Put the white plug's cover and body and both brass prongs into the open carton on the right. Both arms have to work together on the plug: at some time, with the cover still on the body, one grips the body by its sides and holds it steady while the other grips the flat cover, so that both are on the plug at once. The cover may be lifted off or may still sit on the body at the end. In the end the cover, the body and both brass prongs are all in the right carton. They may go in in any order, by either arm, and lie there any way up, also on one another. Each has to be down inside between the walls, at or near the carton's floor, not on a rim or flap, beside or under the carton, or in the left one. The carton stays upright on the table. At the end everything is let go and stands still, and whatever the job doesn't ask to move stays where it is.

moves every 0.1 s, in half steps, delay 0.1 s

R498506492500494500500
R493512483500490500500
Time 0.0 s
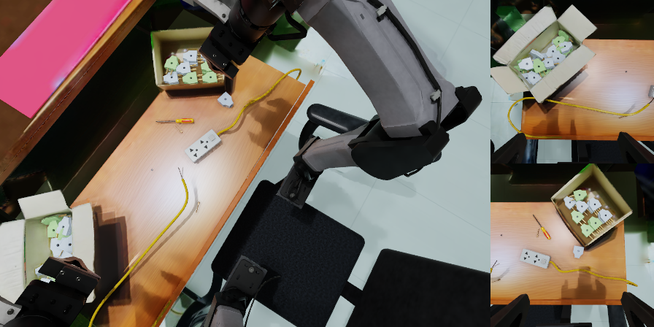C578 R488603324463590524554500584092 L426601220458587525553501585092

R488526466503478501491
R484532450505468502491
R479534434507458505487
R477532428508452507491
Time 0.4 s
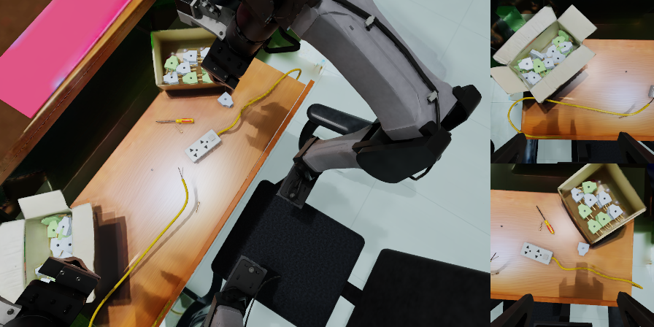C578 R487610320464591519546500589082 L426601220458587525553501585092

R480518447507462508495
R475522447507460508491
R473528442508456510492
R479524445505462509495
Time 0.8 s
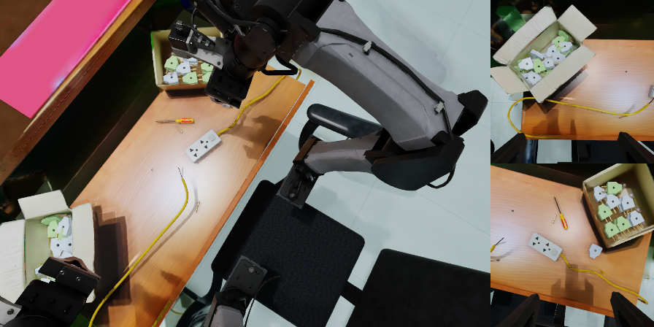C578 R484616311461591514528497596069 L426601220458587525553501585092

R477524442505458509491
R473526439506456511491
R476524445505462509500
R477526442505460509492
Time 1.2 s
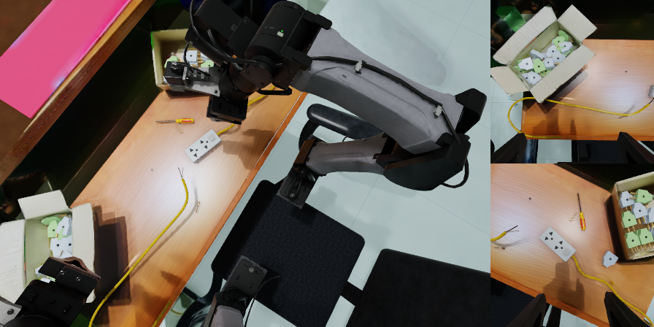C578 R481623302458591508509496600059 L426601220458587525553501585092

R473526439506456511492
R480524447503462510495
R480526443502460508491
R476528440503458510491
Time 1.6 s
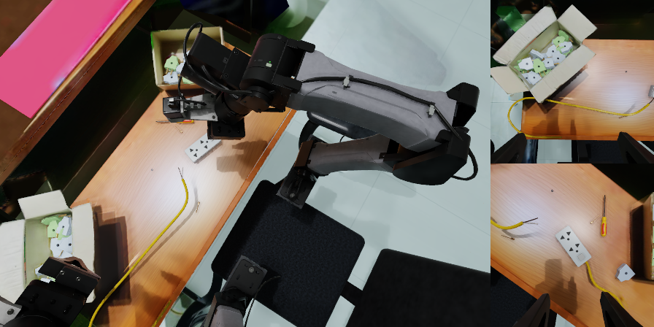C578 R479629294458591501491494599049 L426601220458587525553501585092

R478524444502462508495
R479528441502460508492
R475530438503456510492
R479528445502462508495
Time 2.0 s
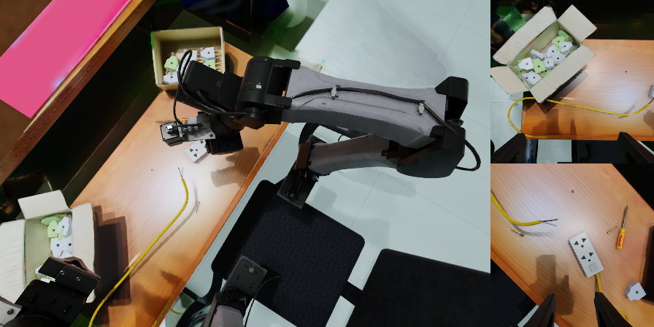C578 R476635286457590495473492596038 L426601220458587525553501585092

R480534443501460506491
R473538439501456506491
R479536445499462503495
R479542441499458503500
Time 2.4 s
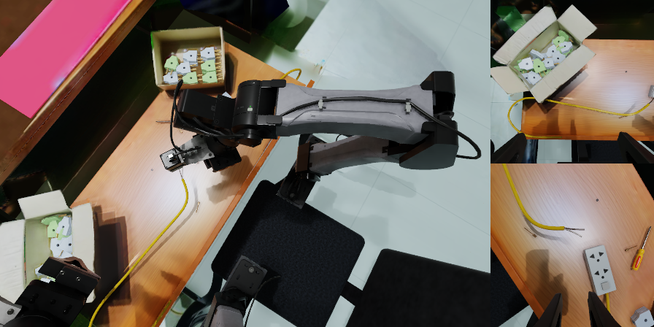C578 R473641278458590489455490589027 L426601220458587525553501585092

R475544438500456504500
R481538444500462504500
R482544442499458503500
R478544439500456504500
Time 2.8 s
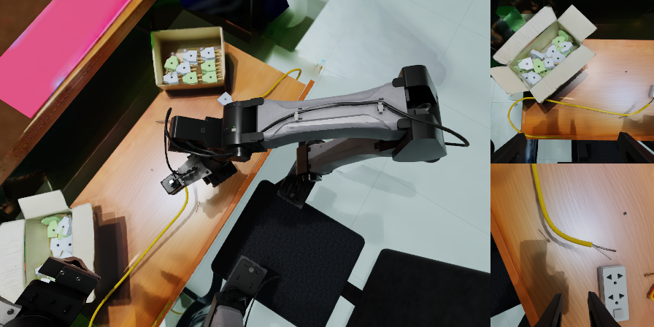C578 R470648271461590483440489579027 L426601220458587525553501585092

R482538446499460503500
R483544445499460503500
R485540449498462505500
R487542448497460504500
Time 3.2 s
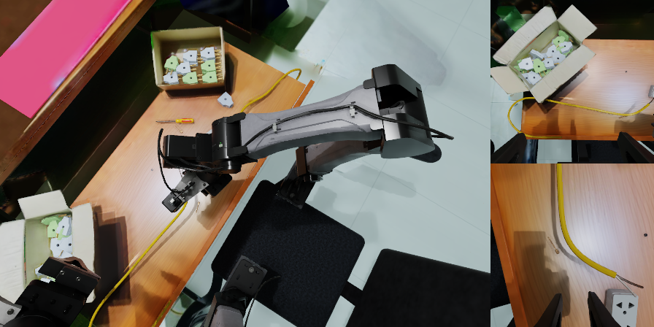C578 R467655264464591478427487567027 L426601220458587525553501585092

R494530460496470502500
R493524467496474502500
R496522468496476502500
R500528468497474499500
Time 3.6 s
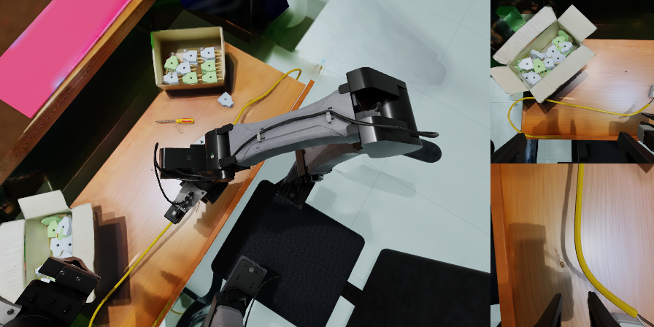C578 R465660260466590475420486558027 L426601220458587525553501585092

R503528469497476499500
R503524473497480499500
R505516477496484497500
R505516479495488498500
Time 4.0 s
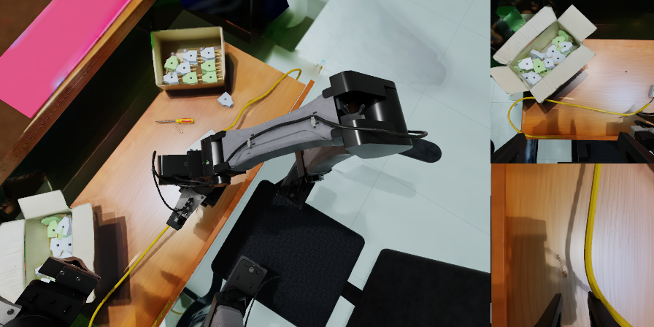C578 R464663257467591473416485551027 L426601220458587525553501585092

R505518481495490498500
R507522480495490498500
R507520480495490496500
R508516482495492496500
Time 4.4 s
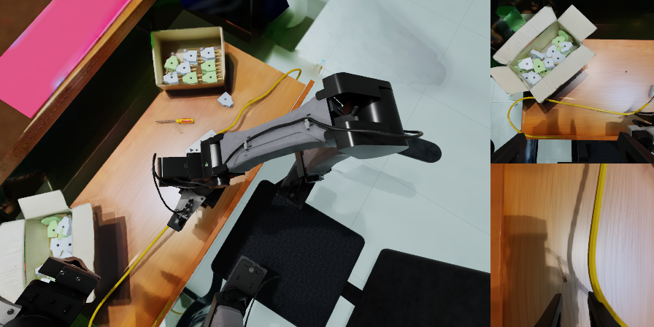C578 R464665257467590473415484550027 L426601220458587525553501585092

R508510482495492496500
R507506484495492498500
R507506484495492498500
R508506486495494498500
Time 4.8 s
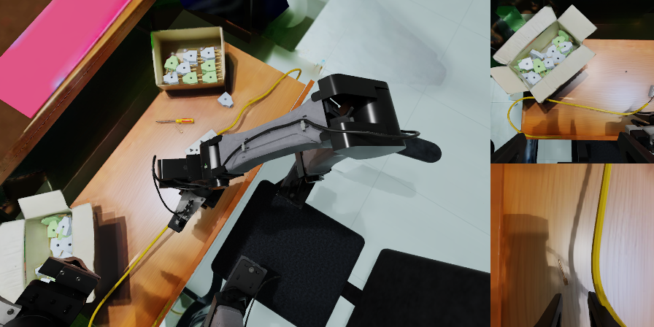C578 R463666256468591473415484549027 L426601220458587525553501585092

R510506485495494496500
R509506488495494496500
R509504491496494497500
R505502497
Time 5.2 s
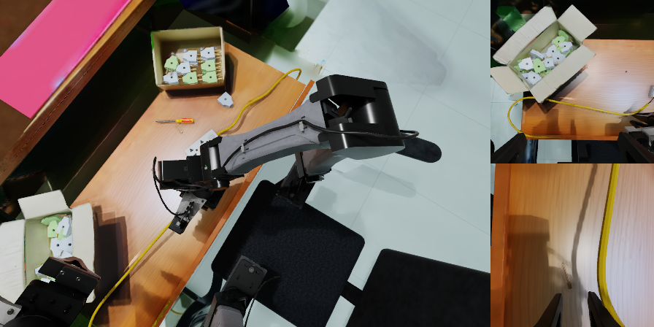C578 R464666255469590470413486548027 L426601220458587525553501585092

R504502500
hold
hold
hold
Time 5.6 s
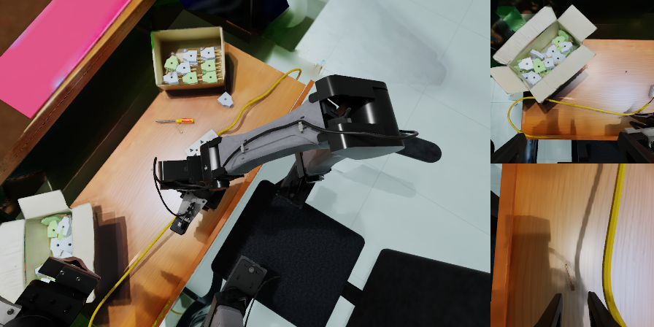C578 R464667254469590469413486547027 L426601220458587525553501585092

R502492504
R502482504
R505462502501502497500
R509442500502502495500
R508418482503504494500
R508400461503504494500
R514424438504506491500
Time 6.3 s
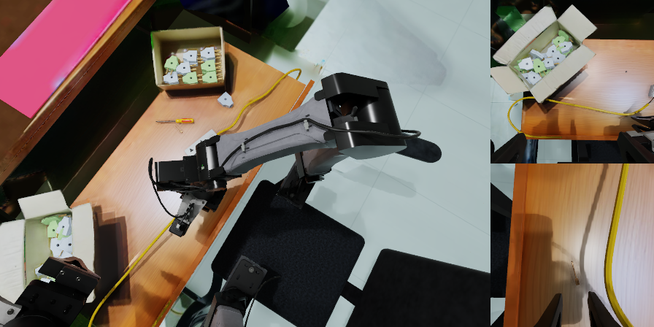C578 R466662252474591469411490545027 L426601220458587525553501585092

R517458431507510487500
R520484437507514484500
R510508444509516484500
R499518453510518485500
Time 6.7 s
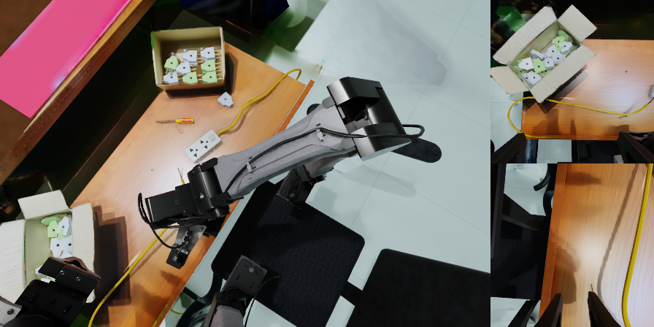C578 R469656238479592467409494542027 L426601220458587525553501585092

R494522460510518490500
R488508475507516496500
R484506484507514501500
R478506489505514502500
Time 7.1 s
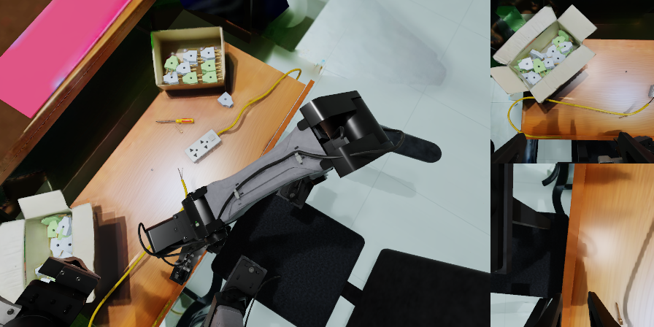C578 R472662231487595471410502544027 L426601220458587525553501585092

R475508488505510504500
R473506488503510505500
R472502490504508507500
R475498491504508507500
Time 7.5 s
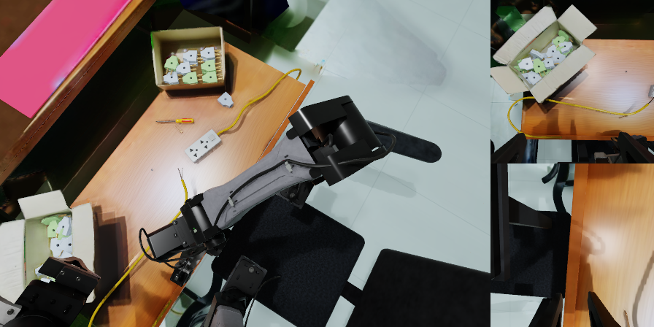C578 R472665230490596472411504546027 L426601220458587525553501585092

R477500495504508507500
R475500496502508508500
R476504497502508508500
R478506498504506507500
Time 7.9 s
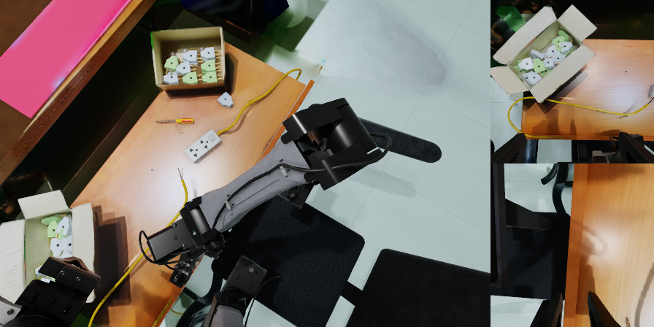C578 R471666229489595472412503547027 L426601220458587525553501585092

R482504501504506507500
R486502503505506504500
R489502504505506504500
R491502505506506503500
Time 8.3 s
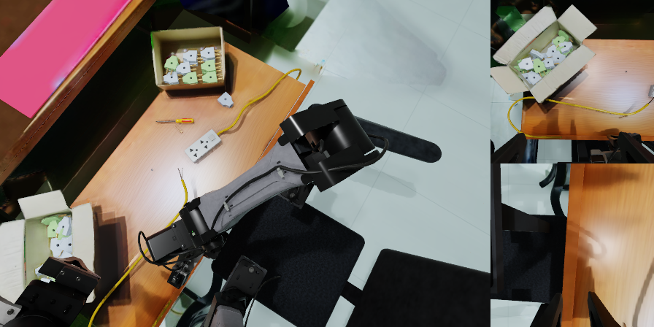C578 R470667228488595471412503547027 L426601220458587525553501585092

R491502505506506503500
R491502505504506503500
R493500504
R494498501
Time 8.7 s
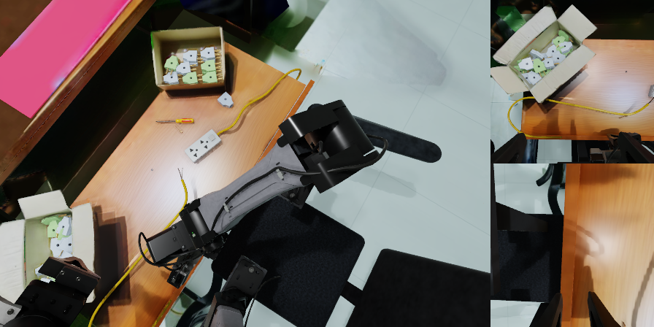C578 R470667229487595473412501548027 L426601220458587525553501585092

R496498502
hold
hold
hold
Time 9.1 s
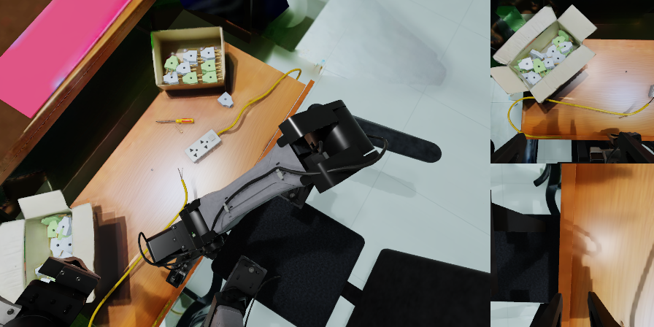C578 R469667229486595474413500549027 L426601220458587525553501585092

R504498503
R510498506500502500500
R516498509
R521498513500504500500
R522492515499506503500
R518484513498506505500
R510480506497504506500
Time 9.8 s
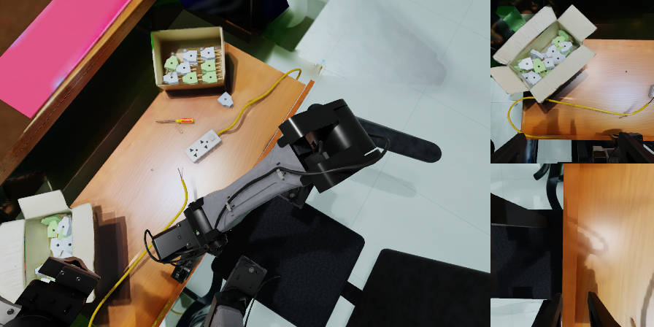C578 R472670231488596476414502551027 L426601220458587525553501585092

R509480504497504506500
R513484507497504504500
R516486507
R512484505
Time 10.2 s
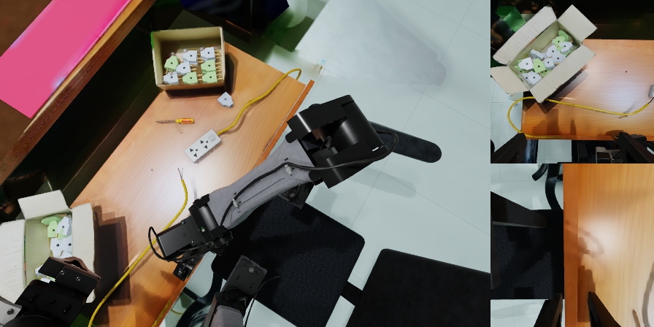C578 R474669232486596476415501553027 L426601220458587525553501585092

R508484502
R505486502
R505486502
R505486502
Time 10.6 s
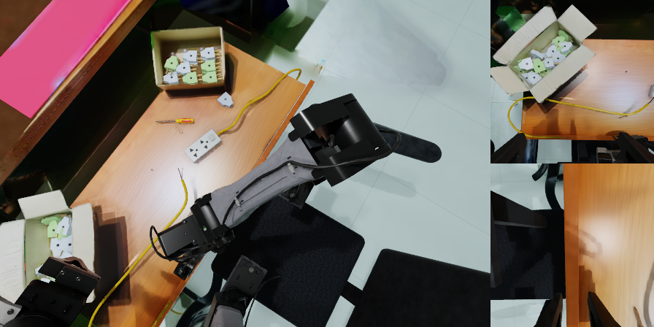C578 R474669232486596476416501554027 L426601220458587525553501585092

R505488502
R505494502
R505500502
R505502502
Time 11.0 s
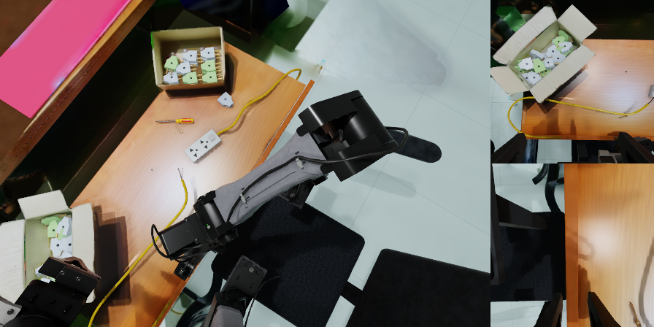C578 R474667232484595475416500554027 L426601220458587525553501585092

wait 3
R507502505
R514502508500504500500
R518500513500506500500
R518498513501508502500
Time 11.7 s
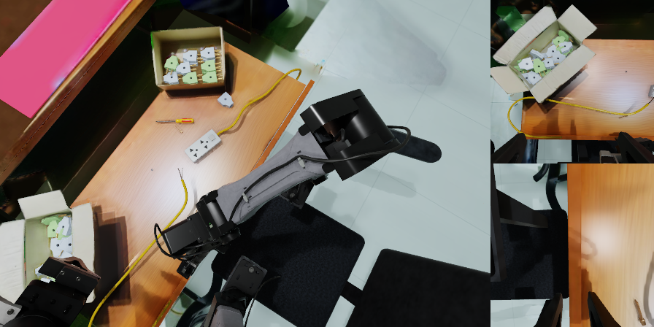C578 R476667233485596475416501554027 L426601220458587525553501585092

R515496510499508503500
R514498508500506500500
R508500507
R506500506500506500500
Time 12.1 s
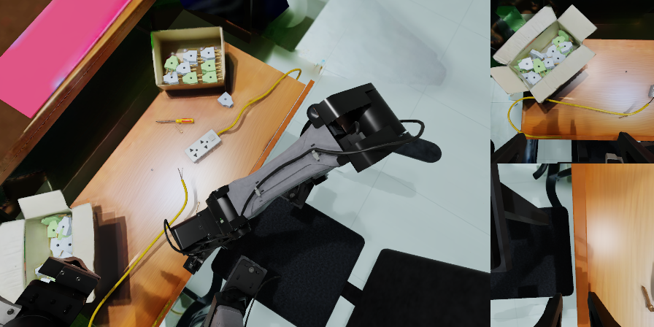C578 R479667235484596475418501557027 L426601220458587525553501585092

R509502509
R510500510
R506498506
hold
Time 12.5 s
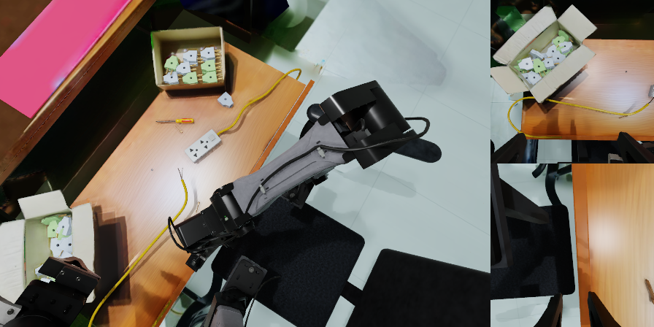C578 R481667236483596476419501558027 L426601220458587525553501585092

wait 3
R493502508502498504500
R487500514503492505500
R471500530505482513500
R457498542506472519500
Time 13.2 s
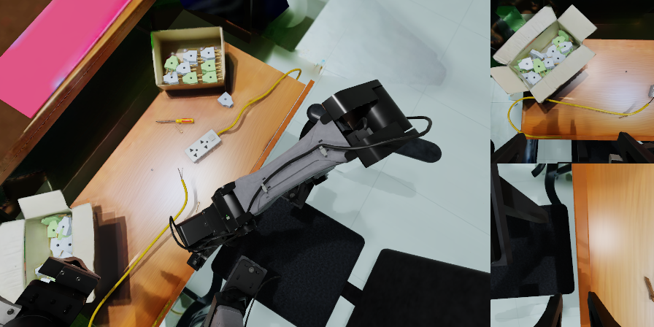C578 R481667237483596476418500557027 L426601220458587525553501585092

R445496553509464525500
R442494548508458527500
R447492536507460526500
R452494529506462524500
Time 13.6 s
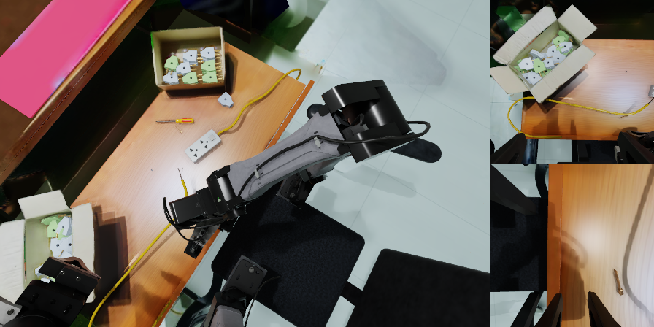C578 R475667245478595478412491547027 L426601220458587525553501585092

R457496521504466520500
R460496518503470519500
R464498513502474515500
R469498510500478512500
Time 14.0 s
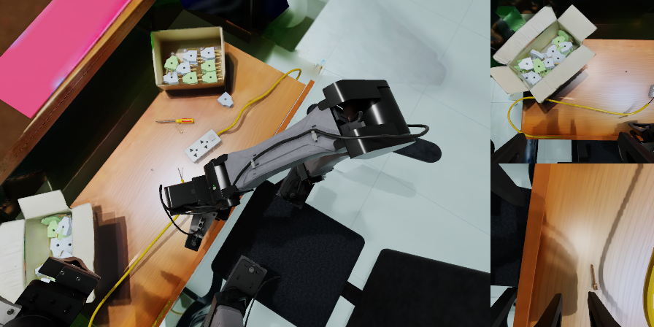C578 R471667250474594479408482535027 L426601220458587525553501585092

R472500504499482510500
R474500503498484508500
R471500502498484508500
R471502505498484508500
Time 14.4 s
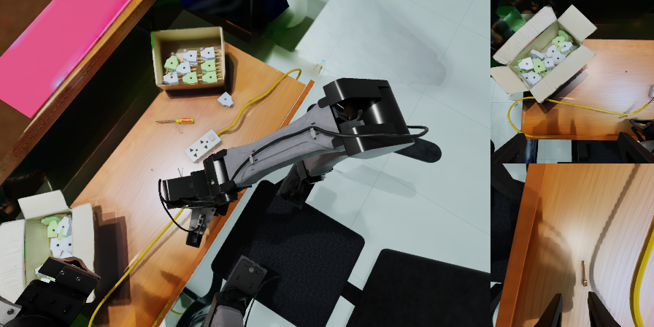C578 R469666253472594480407478528027 L426601220458587525553501585092

R471500502495484507500
R475500496494488506500
R477500492494490506500
R479500491493492504500
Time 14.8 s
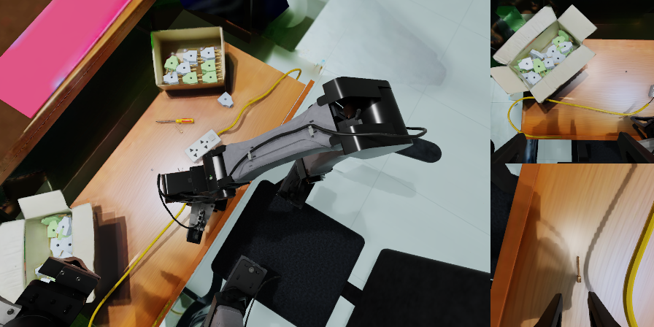C578 R468666254471593480406476524027 L426601220458587525553501585092

R479500491493494504500
R481502490493494504500
R482498492495496503500
R484494493496496505500
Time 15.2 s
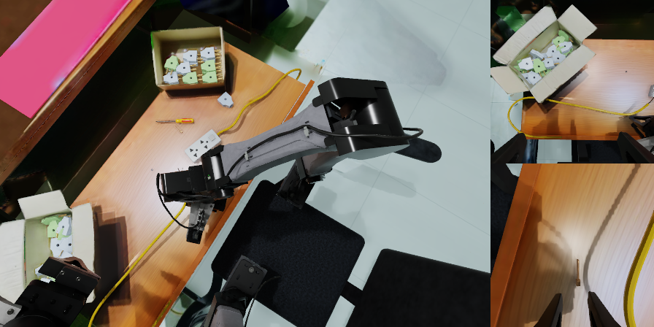C578 R467667254471593478406476522027 L426601220458587525553501585092

R486492496
R490492499
R496496500
hold
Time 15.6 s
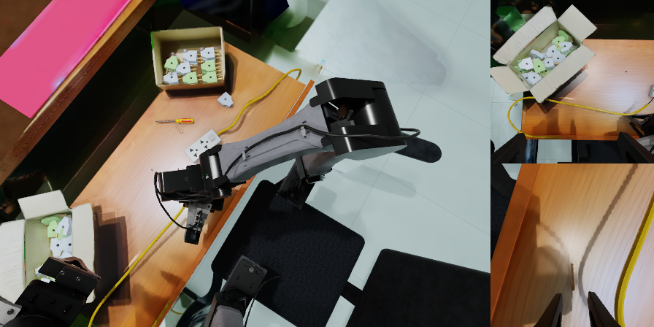C578 R465667253470592476406474521027 L426601220458587525553501585092

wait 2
R500506500
R498512501
R498520501502502499500
R498526501
R501528502
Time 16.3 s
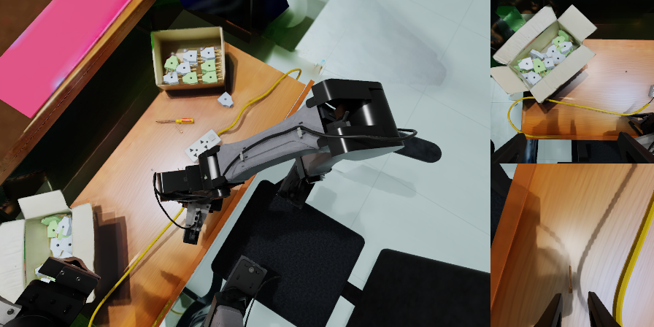C578 R464668253469592476406474521027 L426601220458587525553501585092

R504530503
R509532504
R515534506
R517534506502504495500
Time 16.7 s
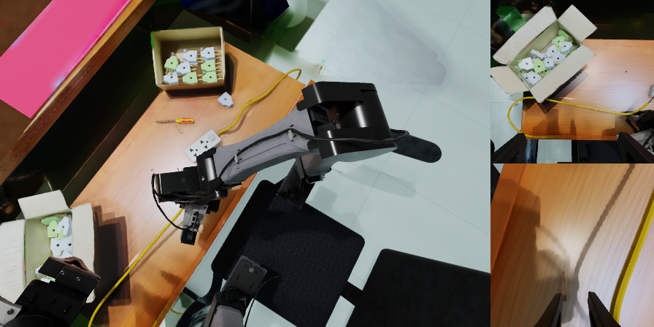C578 R462669252468591475406473521027 L426601220458587525553501585092

R519534505502504495500
R519530505502502495500
R519526505502502495500
R519524505502502495500
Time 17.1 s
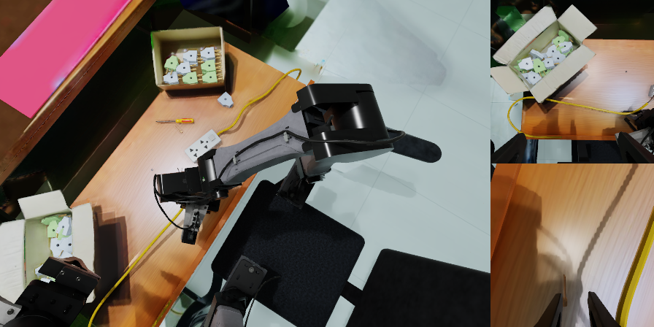C578 R462671252467591475406472521027 L426601220458587525553501585092

R519522505502502495500
R522522506502504492500
R522522506502504492500
R519520505502502495495
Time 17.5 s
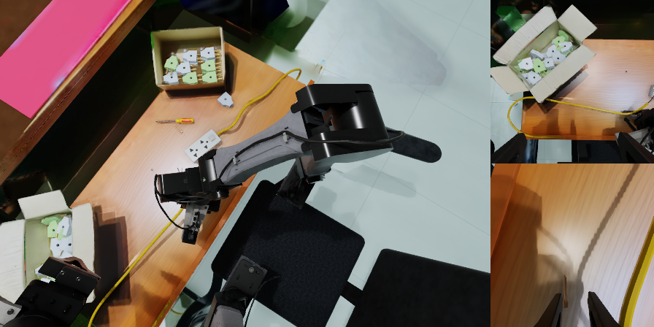C578 R462672252468591475406473521027 L426601220458587525553501585092

R512512505502502495495
R506506503501502497494
R505506504501502497494
R505506504501502497494
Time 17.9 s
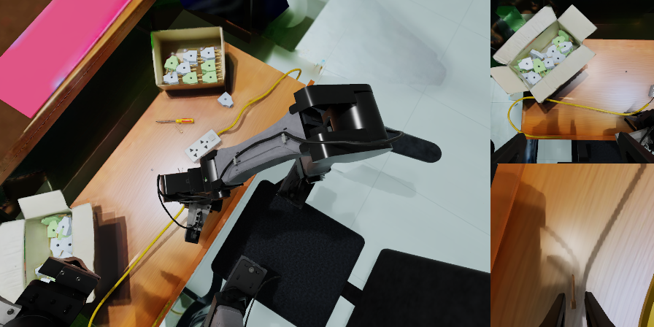C578 R464673253469592475406474521019 L426601220458587525553501585092

R505504504501502497494
R504504503502502499494
R504504503502502499495
R502502504502502499495
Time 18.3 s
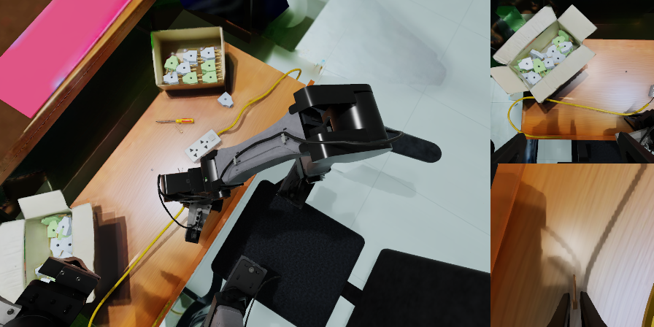C578 R464674253469592475406474522011 L426601220458587525553501585092

R502502504502500499495
R502502504502500499495
R502502504502500499495
R502502504502500499495
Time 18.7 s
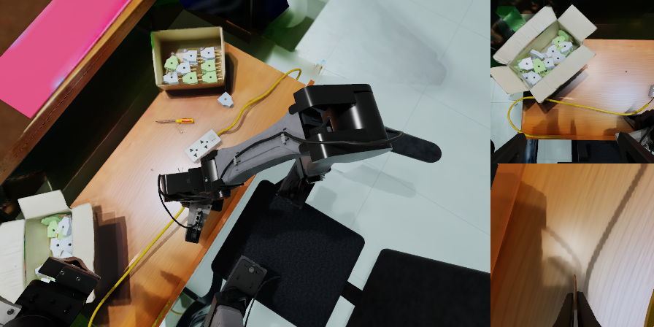C578 R464674253469592475406475522005 L426601220458587525553501585092

R501500502502500499495
R501500502502500499507
R502502504
R501500502
hold
R501490502
R501478502
R497452504500506500500
R497428506500512500500
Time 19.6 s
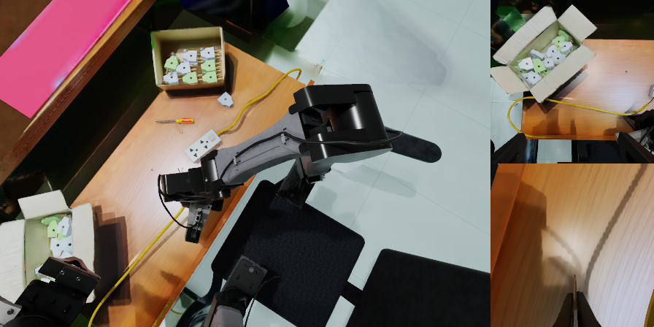C578 R464674253470592476406475522005 L426601220458587525553501585092

R493394516499522503500
R483364523497530506500
R479352548495538507500
R484354570494542506500
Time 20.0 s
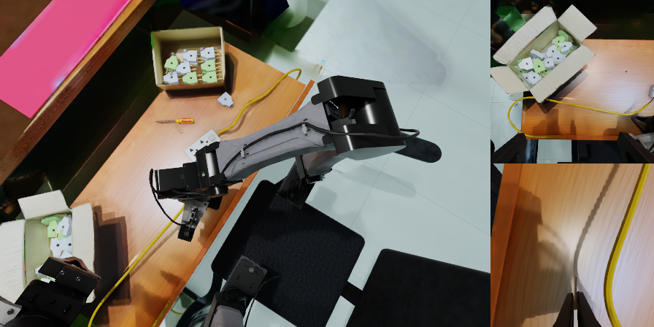C578 R464662256469593480408476532005 L426601220458587525553501585092

R491386583495540503500
R499412581496534500500
R500432575496528500500
R498442549496518505500
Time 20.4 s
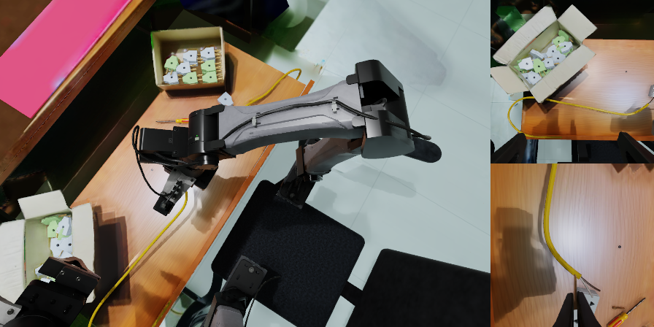C578 R461649271465593487417477551005 L426601220458587525553501585092

R490448551495518507500
R485452556496518509500
R479452573496522509500
R479458553496514509500
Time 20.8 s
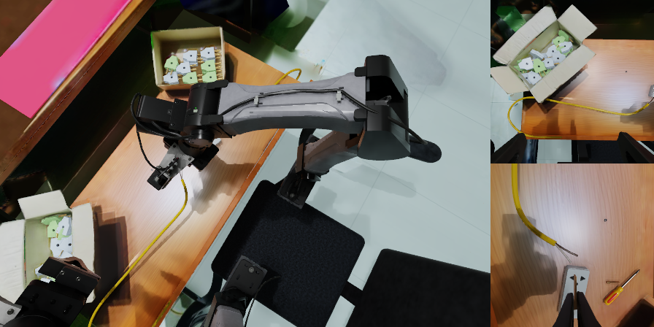C578 R461646283465593492425478563005 L426601220458587525553501585092

R475466550495512507500
R475470555495512507500
R472468570494516510500
R476468552495510512500
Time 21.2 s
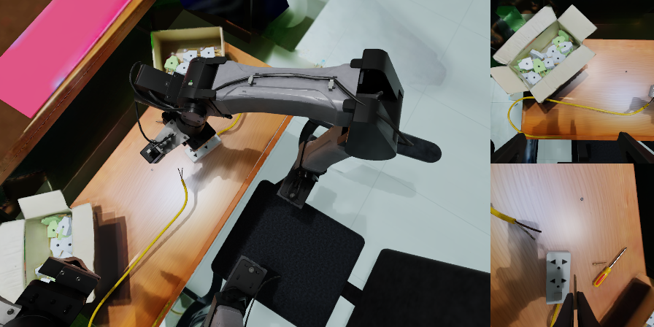C578 R459645295466594496434479572005 L426601220458587525553501585092

R472466549495510512500
R468466554495510512500
R465466569495516512500
R470468553495510512500
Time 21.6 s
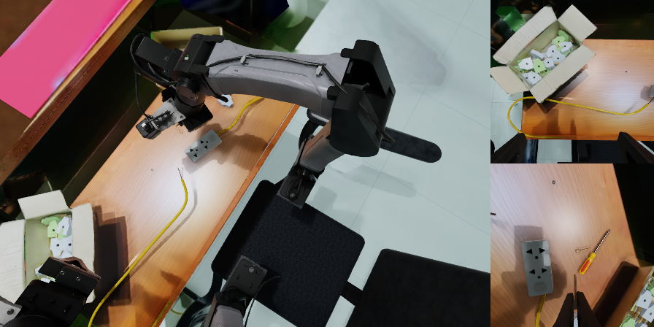C578 R458644306466594500443479580005 L426601220458587525553501585092

R472470552495510512500
R467470557495512512500
R465470574495518512500
R471470555497514511500
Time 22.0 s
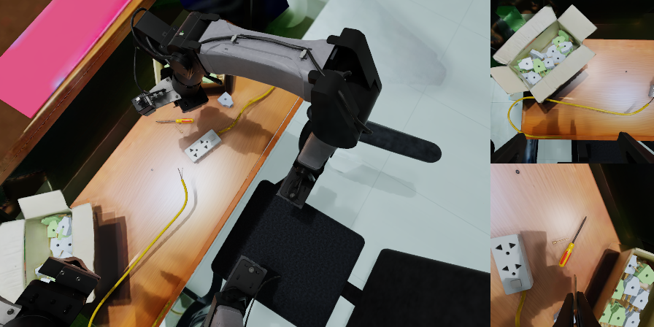C578 R456644318465594503452479585005 L426601220458587525553501585092

R473472554497514511500
R471472559497516511500
R467472577497522511500
R472474561497518511500
